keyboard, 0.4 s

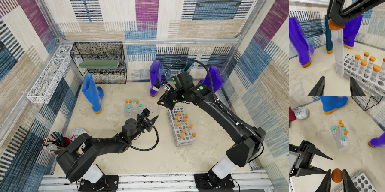R 77 610 449, -62 73 31, 46 2 89, 20. L 48 702 423, 70 7 71, 71 2 -71, 39. Camera 889, -1 78 62, 100 1 0

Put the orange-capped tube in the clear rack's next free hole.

R> d1 x7 L> d15 f1 w17
